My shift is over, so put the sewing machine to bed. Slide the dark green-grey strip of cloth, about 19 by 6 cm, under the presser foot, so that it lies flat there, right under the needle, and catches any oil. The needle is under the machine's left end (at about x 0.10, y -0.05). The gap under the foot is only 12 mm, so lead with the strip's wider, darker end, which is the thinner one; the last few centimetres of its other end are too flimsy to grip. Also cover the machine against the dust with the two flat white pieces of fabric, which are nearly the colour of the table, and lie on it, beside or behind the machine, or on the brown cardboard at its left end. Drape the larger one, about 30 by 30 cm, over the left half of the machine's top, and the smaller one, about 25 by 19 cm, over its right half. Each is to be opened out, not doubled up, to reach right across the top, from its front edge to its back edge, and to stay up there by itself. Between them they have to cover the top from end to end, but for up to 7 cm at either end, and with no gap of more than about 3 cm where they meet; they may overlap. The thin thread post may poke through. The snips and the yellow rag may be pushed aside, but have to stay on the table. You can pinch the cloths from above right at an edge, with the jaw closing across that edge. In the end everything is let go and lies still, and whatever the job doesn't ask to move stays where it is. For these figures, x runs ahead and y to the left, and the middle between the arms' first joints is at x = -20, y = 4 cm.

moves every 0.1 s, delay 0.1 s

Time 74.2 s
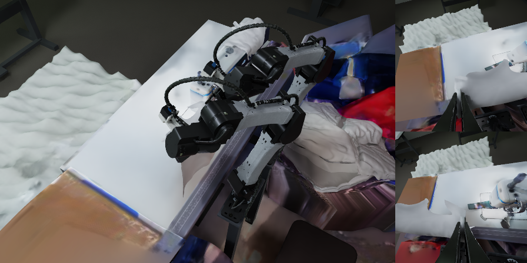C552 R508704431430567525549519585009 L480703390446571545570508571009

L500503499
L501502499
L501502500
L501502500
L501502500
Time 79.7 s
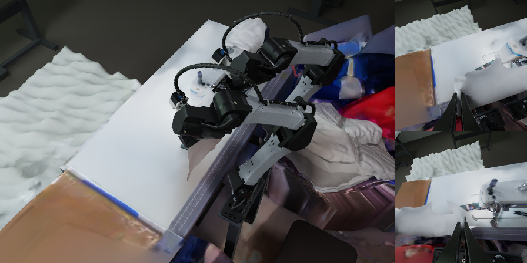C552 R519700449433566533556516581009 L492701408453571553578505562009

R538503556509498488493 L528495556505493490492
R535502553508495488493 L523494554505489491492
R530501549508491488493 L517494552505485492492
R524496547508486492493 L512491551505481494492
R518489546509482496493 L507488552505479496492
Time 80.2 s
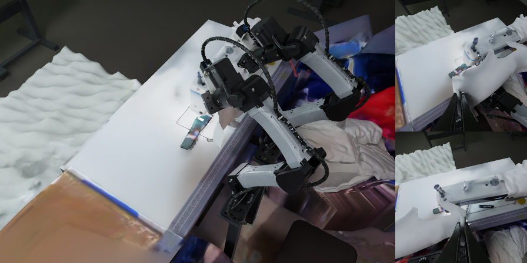C552 R539700474449571548571503570009 L512700434472573562587492548009

R511482549512479499493 L504483552507479499492
R506479553513478500493 L505479553509480502492
R506479557514479502493 L508477554511483502492
R509477560515482503493 L510474556512486502492
R500477561514484504493 L502477556511487503492
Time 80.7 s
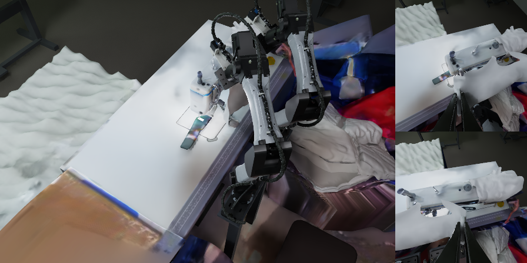C552 R552698496453572551569495572009 L522698457472573562582485555009

R488477561514484505493 L493479554509487504492
R467481554510483506493 L476482542506485505492
R454481545508484508493 L465484532504485506492
R444484539506484509493 L457488523503485507492
R443488538503487510493 L454492520501485508492
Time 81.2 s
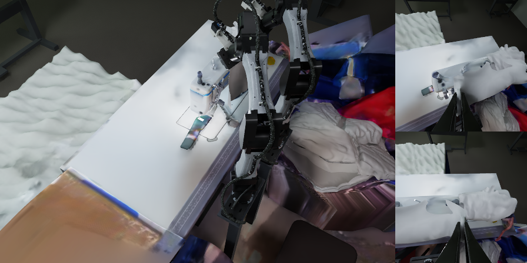C552 R545696517444570544555492583009 L518695477463570561575484564009

R446496537500490508493 L455499521499487506492
R448502536498492507493 L456505523497489504492
R452510534496494504493 L458514521496491502492
R456516532496495502493 L461520520495494500492
R461521530496497499493 L466525518494496498492
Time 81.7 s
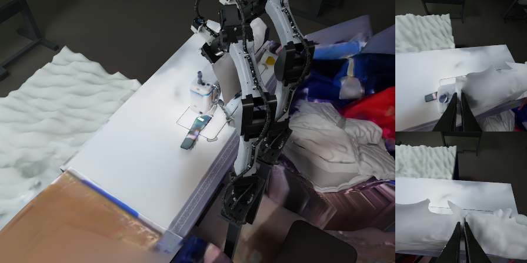C552 R529700527438572532546499589009 L505699485454572552566488574009

R463525528496497498493 L470527519494497496492
R467527526497498495493 L475529518493498494492
R471529524497499493493 L478530516492499493492
R474531521497499491493 L481532512491500491492
R476533519496499490493 L484536508489500490492
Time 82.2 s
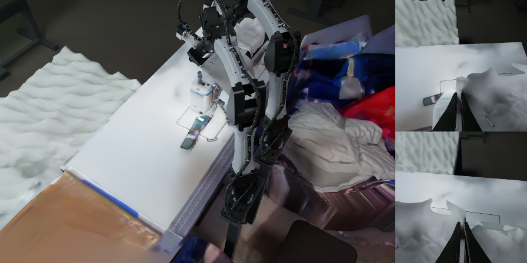C552 R518713533445580523542503591009 L494712492458580544561489579009

R482523514497500494493 L490527503491500493492
R488514511 L495516500493501496492
R492504507 L499506497496501499492
R492500506 L498500498
R491500506500500503493 L498501498
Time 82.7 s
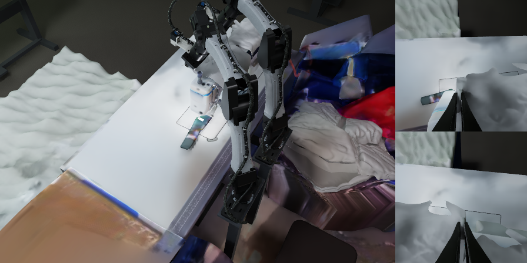C552 R515720536453586520542502591009 L492719493464586538560490580009

R491500506500500503493 L498501498
R491500505500500503493 L498501498
R492502504 L498502498
R493501503 L498503498
R495499503501499503493 L498504498
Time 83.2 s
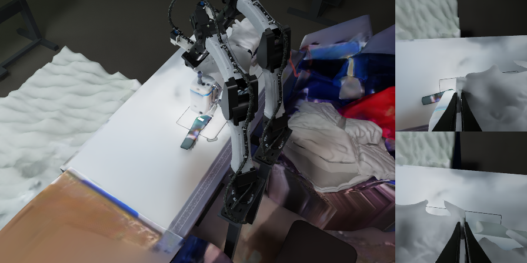C552 R514720537453586519543503590009 L491719493465586537560490579009

R496498502502499503493 L498502499
R497497502
hold
hold
R502501499
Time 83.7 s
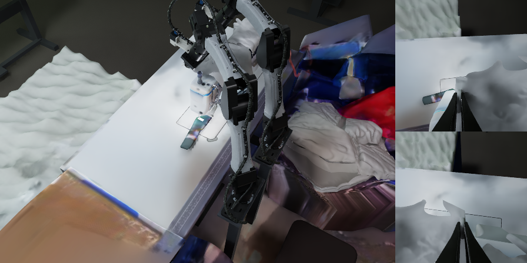C552 R513719538450584521542503591009 L491720493465586537560491579009

R502501498
R502501498
R502499498
R502498498
R502497499
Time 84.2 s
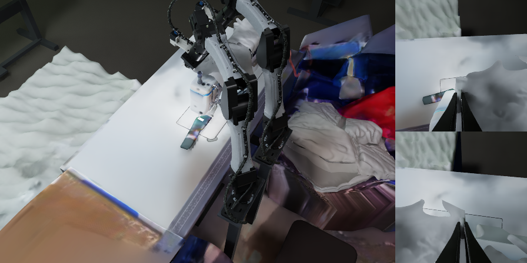C552 R513721538450585520542503591009 L491719493465586536560491579009

R502497499
R502497498
R502497499
R502498499
hold
hold
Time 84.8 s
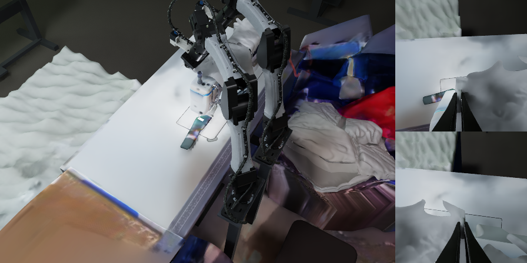C552 R513720538450584521542503591009 L491719493464586536560491579009

hold
hold
R501501499499500499523 L500500500500500500522
R501501499499500499523 L500500500500500500522
R501501499499500499518 L500500500500500500518
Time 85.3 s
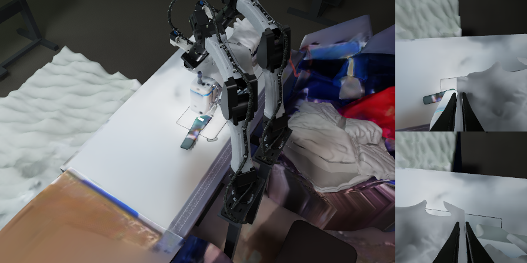C552 R513720538450584521542502591030 L491720493464586536560492580029

hold
hold
L501500502
R505482502502505502500 L501483497500507503500
R509463506504511504500 L500467493499513507500
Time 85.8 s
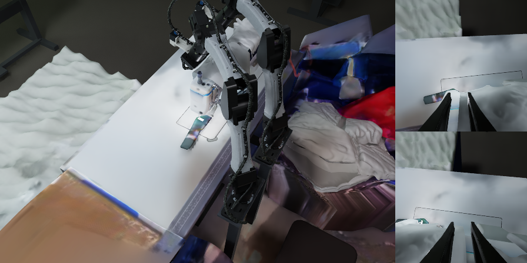C552 R513720538451585521542502591031 L491719492464586536560492579030

R519452501507513504500 L505456485500518508500
R530450494509515503500 L512455477500520508500
R542460483508513500500 L524462467501520505500
R547466478508512498500 L533462462504520503500
R548475476507510497500 L538464460506519501500
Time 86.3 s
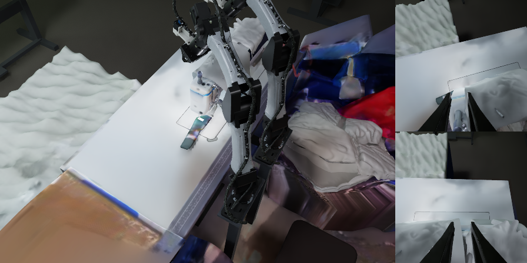C552 R521701536451579537553493585031 L492706487463583543574498567030

R547481478506509496500 L540467462506519500500
R547483479506508495500 L540472466506519500500
R546482479506508494500 L541477467505520499500
R546482477507507494500 L541478466505520499500
R546481476507506494500 L542476466505520499500
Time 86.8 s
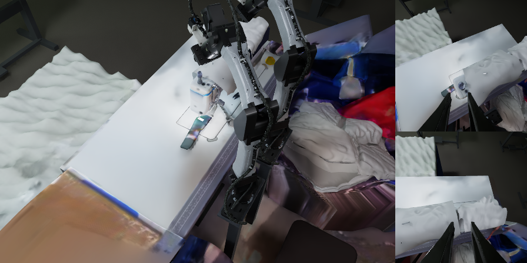C552 R540689526459575553563481576031 L503693471470578555585496552030

R532490484504504495500 L533484477504516498500
R516499492501502497500 L524493488502511498500
R503505500 L516501497500508497500
R500506504 L512503501500506498500
R500506504 L511502501500505498500
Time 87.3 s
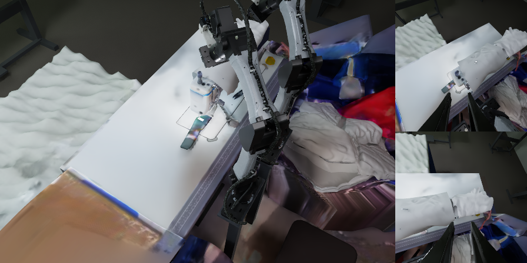C552 R550684520465573559566474571031 L510687464476575561591495542030

R500506504 L510502502501504498500
R499506504 L508501501501503498500
R499506504 L505500500
R499504504 L503497500
R500502504 L501496499
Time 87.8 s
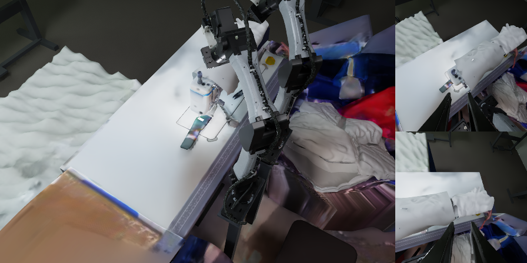C552 R550685520465574558565475571031 L512688464480577561592493539030

R500500502 L500496499
L499497500
R499498501 L499498501
R499497501 L499499502
R500497500 L499499501
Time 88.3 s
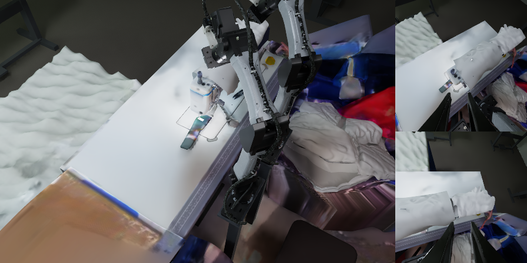C552 R550686521465574558565475571031 L513688464480576562592493538030

R500498500
hold
hold
hold
hold
